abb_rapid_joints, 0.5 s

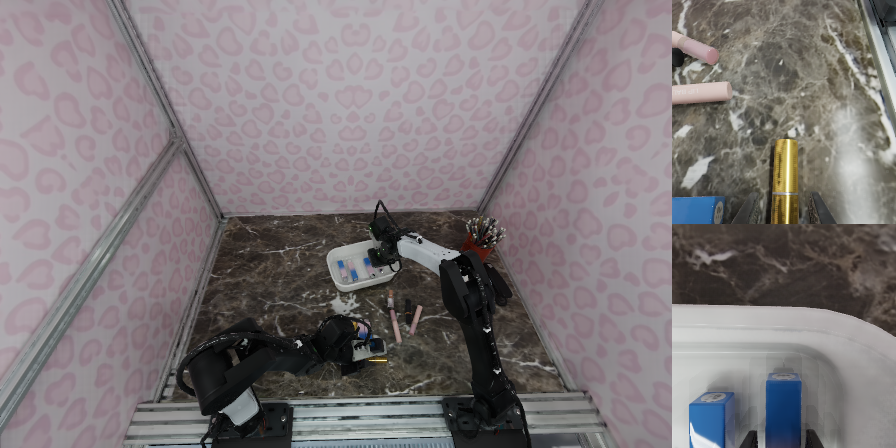R joints 25 131 102 -40 4 10, 479 -90 25, 33 8 -94, 25 -97 0, 29. L joints -56 93 27 23 25 25, 138 -26 35, 2 -78 -62, -100 0 -3, 29. Camera -90 77 893, 66 -1 -75, -2 -100 -1
T_ROB_R: MoveAbsJ [25.3,131.5,102.5,-40.5,4.0,10.3], vmax, fine, tool0;
T_ROB_R: g_MoveTo 28.6;
T_ROB_L: MoveAbsJ [-56.1,92.8,26.5,22.7,24.7,25.2], vmax, fine, tool0;
T_ROB_L: g_MoveTo 29.4;

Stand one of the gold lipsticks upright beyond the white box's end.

T_ROB_R: MoveAbsJ [25.8,126.8,110.9,-56.0,3.7,14.0], vmax, fine, tool0;
T_ROB_R: g_MoveTo 28.2;
T_ROB_L: MoveAbsJ [-56.2,97.3,27.4,23.5,24.4,25.4], vmax, fine, tool0;
T_ROB_L: g_MoveTo 28.1;
